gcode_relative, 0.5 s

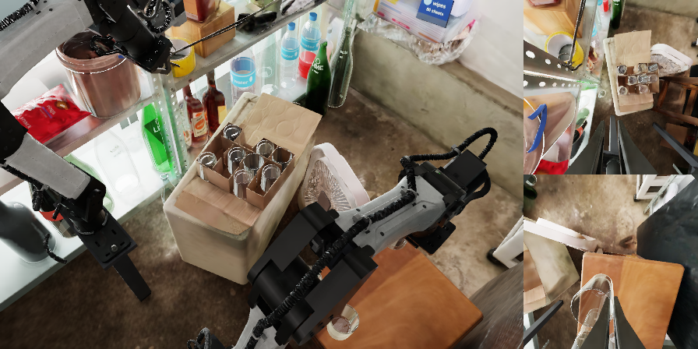R 423 -268 234, 31 2 -95, -1 -100 -2, 5. L 284 294 362, 40 7 -91, 18 -98 0, 18. Camera -32 -327 960, 39 40 -83, 72 -69 0

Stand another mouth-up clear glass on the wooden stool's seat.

T1 G91 G1 X7.9 Y-49.7 Z-14.1 A-0.1 B0.4 C-6.9 S0.0
T2 G91 G1 X0.0 Y0.0 Z0.0 A0.0 B0.0 C0.0 S18.4
